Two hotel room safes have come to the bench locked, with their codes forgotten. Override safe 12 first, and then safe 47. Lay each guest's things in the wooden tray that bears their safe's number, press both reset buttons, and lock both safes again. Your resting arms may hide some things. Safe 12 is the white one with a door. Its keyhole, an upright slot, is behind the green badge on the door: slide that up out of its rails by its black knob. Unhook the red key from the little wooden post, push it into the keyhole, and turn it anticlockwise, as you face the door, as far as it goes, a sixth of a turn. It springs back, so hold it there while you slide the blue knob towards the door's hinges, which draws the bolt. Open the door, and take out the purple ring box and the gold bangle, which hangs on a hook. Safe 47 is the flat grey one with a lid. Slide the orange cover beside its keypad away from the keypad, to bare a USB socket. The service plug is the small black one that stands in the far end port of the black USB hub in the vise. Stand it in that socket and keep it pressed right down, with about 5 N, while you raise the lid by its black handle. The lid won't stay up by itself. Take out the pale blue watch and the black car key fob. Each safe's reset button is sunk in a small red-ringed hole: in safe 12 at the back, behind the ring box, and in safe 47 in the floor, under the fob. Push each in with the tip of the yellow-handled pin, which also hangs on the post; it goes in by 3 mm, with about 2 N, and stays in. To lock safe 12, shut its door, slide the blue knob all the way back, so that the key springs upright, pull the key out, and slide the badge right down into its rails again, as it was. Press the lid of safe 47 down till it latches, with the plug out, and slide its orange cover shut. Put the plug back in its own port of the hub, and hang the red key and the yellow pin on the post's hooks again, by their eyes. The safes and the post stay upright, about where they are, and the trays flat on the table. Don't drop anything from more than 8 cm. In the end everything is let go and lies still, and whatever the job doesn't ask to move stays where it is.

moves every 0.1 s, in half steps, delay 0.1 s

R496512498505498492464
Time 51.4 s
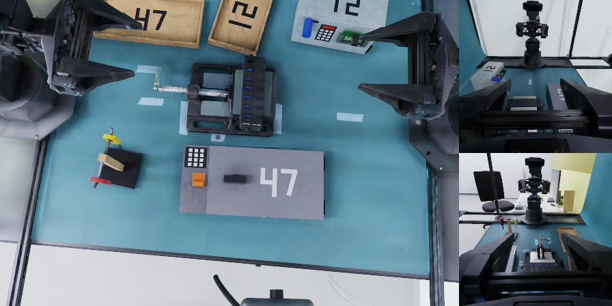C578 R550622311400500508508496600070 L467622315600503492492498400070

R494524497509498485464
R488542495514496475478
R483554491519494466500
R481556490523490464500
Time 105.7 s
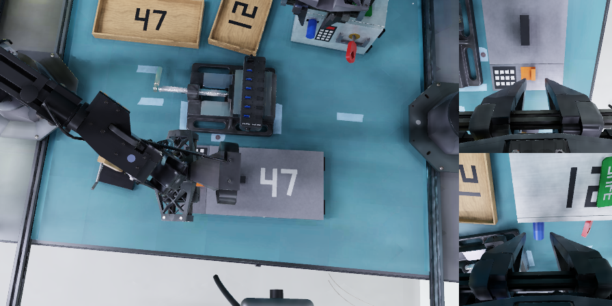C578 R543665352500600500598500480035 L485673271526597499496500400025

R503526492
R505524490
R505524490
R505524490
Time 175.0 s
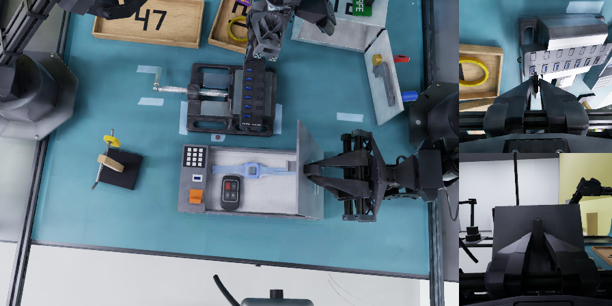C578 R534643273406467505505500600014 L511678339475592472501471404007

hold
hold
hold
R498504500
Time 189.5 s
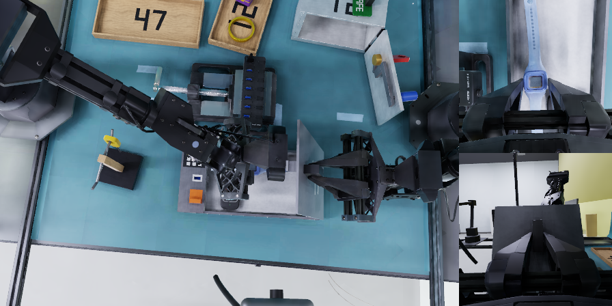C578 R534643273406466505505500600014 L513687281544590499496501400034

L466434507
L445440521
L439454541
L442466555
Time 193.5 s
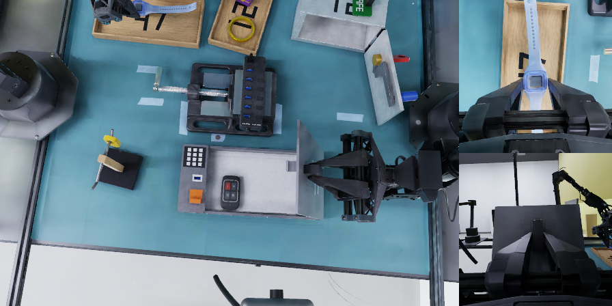C578 R534643273406466505505500600014 L451682370545589501498503400033

L499516508
L499514508
L500514506
L499516508
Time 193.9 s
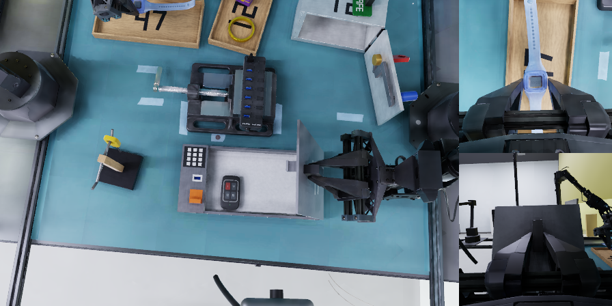C578 R534643273406466505505500600014 L449684373545589501498503400033

L499516508
L499516510
L500512504
L502508500
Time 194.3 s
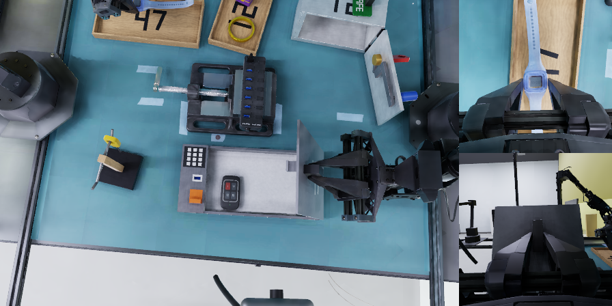C578 R534643273406466505505500600014 L449686375545589502498503400033

L504506498
L504506496
L504506496
L504504496
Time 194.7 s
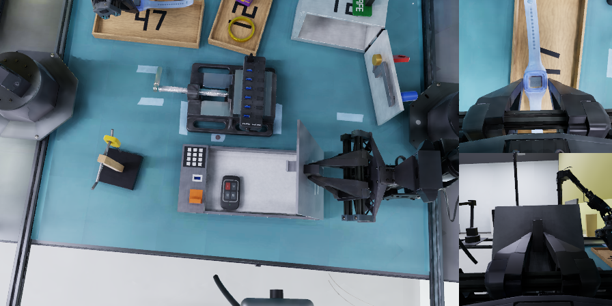C578 R534643273406466505505500600014 L449686376545589501498502400033

L504502498
hold
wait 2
L500512498
L502522498498500502490
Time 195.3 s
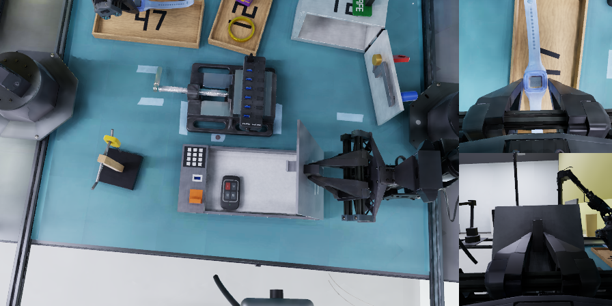C578 R534643273406466505505500600014 L449687376545589501499501400033

L500524498
L502520496
L502518496
L500520494
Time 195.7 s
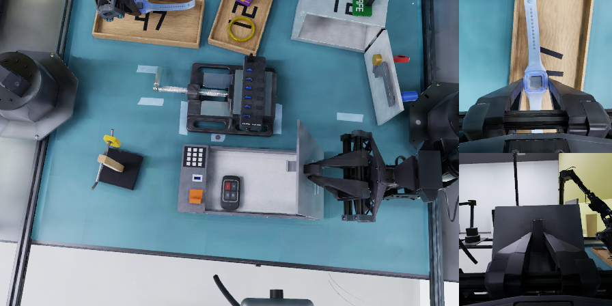C578 R534643273406466505505500600014 L449690376545589501499501400033

L497514492
L497516490
L495520490
L495520488
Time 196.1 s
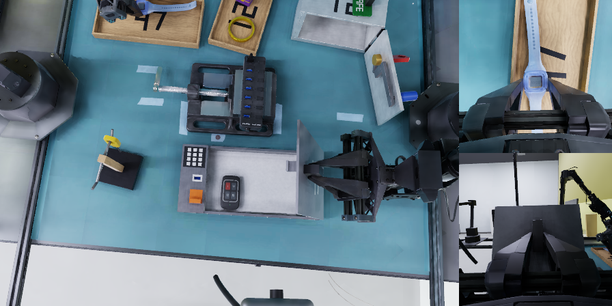C578 R534643273406466505505500600014 L450692377545589501499502400033

L495514488
L495510486
L495506486
L495506486
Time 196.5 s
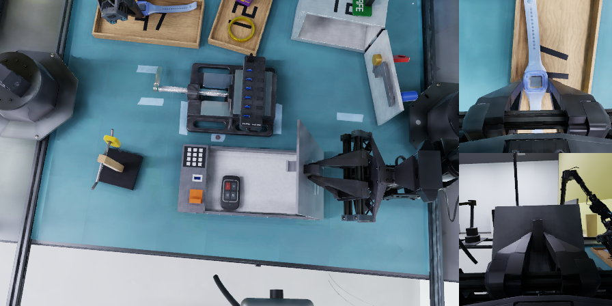C578 R534643273406466505505500600014 L450693377545589501500502400033

L495506486
L495506486
L495506490
L498502494
hold
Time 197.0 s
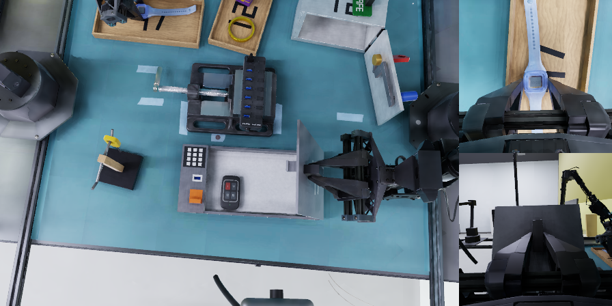C578 R534643273406466505505500600014 L449694376545589500499501400033

hold
hold
L498500500500500502514
L500500500500500502510
L500498500500500500506
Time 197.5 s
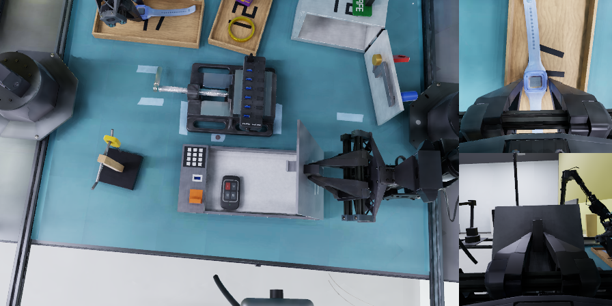C578 R534643273406466505505500600014 L449694375544590500499500400039

hold
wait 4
L500476502
L500452504
L509432485502510500510
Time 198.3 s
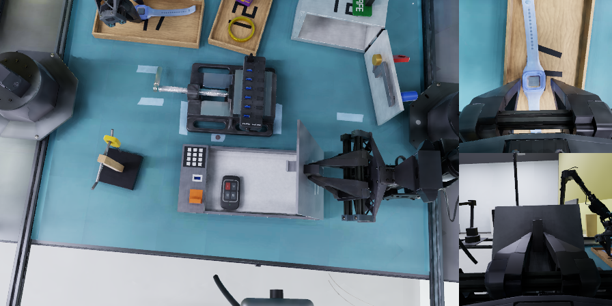C578 R534643273406466505505500600014 L449692375544590499499500400042

L518420472504518500510
L532420445504532500506
L540424424504542500500
L542442420504544500500
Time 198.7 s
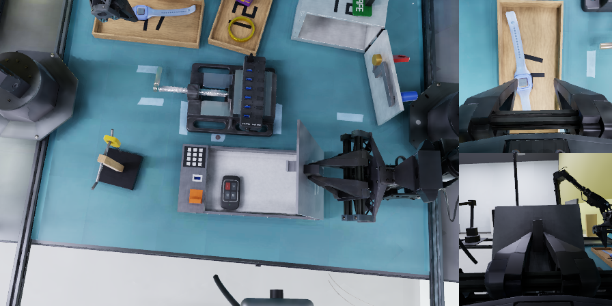C578 R534643273406466505505500600014 L451680367543590494488499401051

L542454428504538500500
L539464439502532500500
L543474440502532498500
L547480438502532498500
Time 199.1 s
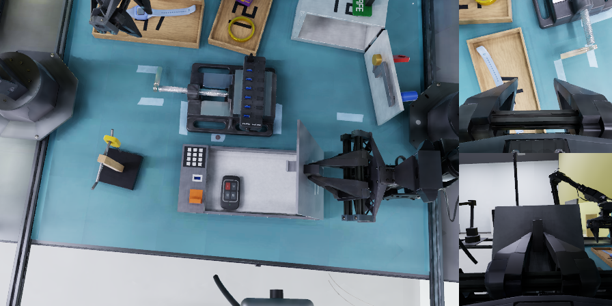C578 R534643273406466505505500600014 L457673353541590485466500406051

L549484438502530498500
L551488436502530498500
L551492434502532500500
L549494436502530500500
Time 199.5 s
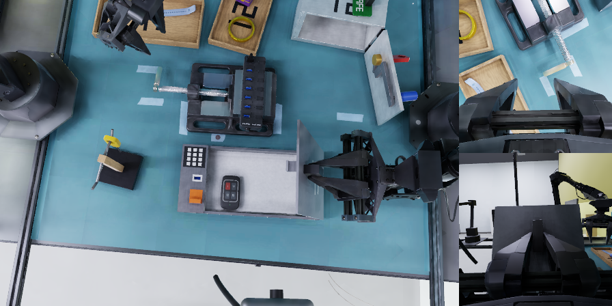C578 R534643273406466505505500600014 L464671342538590478449500414051

L551494434500530500500
L551494434500530500500
L551492436502530498500
L551494434502530498500
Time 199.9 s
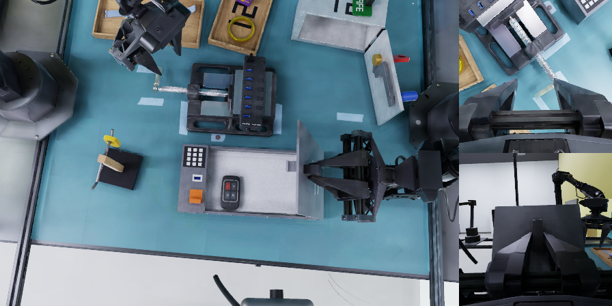C578 R534643273406466505505500600014 L471671330533590472434500425051

L553494431500532500500
L551494434500530500500
L551494434500530500500
L552492429502532498500
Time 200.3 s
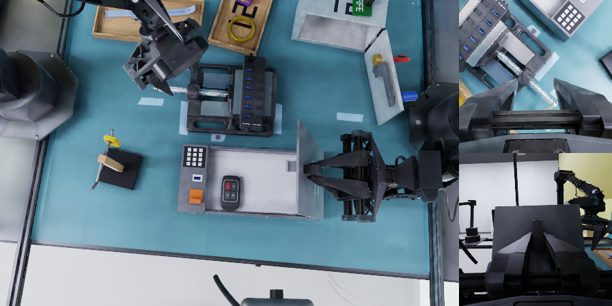C578 R534643273406466505505500600014 L479670318527590466422500438051

L551494432502532498500
L550494430502532498500
L550496428502534498500
L548498428500532498500
